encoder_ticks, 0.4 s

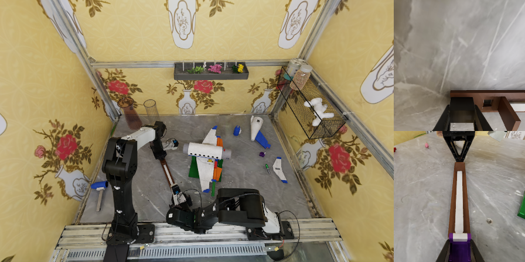R joints 85 123 52 30 53 34, 171 119 30, 83 39 -38, 42 -91 -1, 22. L joints -12 122 86 -55 1 53, 383 218 27, 0 -3 -100, -91 -42 1, 25. Camera -109 17 849, 64 -1 -77, -2 -100 0
3019,3444,2643,2392,2646,2440,22,1908,3433,3030,1420,2063,2653,25

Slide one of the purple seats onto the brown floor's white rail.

3020,3456,2653,2390,2646,2442,11,1908,3433,3030,1420,2063,2653,12
